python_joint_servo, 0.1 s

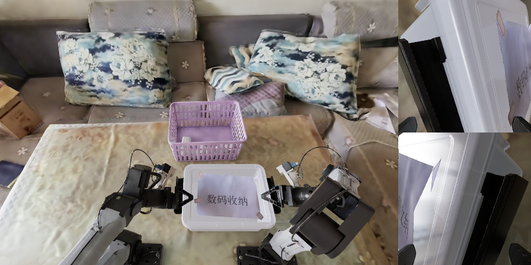R joints -46 89 52 -88 -43 -72, 175 -245 119, 20 78 -60, 29 -63 -72, 92. L joints -15 45 24 -31 45 -24, 162 63 117, 23 -80 -56, -24 -60 76, 92. Camera -101 -4 819, 62 2 -78, 3 -100 0
right.servo_j([-0.803, 1.553, 0.907, -1.544, -0.753, -1.254])
right.gripper.move(0.092)
left.servo_j([-0.268, 0.780, 0.412, -0.544, 0.783, -0.424])
left.gripper.move(0.092)

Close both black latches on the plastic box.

right.servo_j([-0.805, 1.544, 0.889, -1.539, -0.760, -1.249])
right.gripper.move(0.071)
left.gripper.move(0.071)
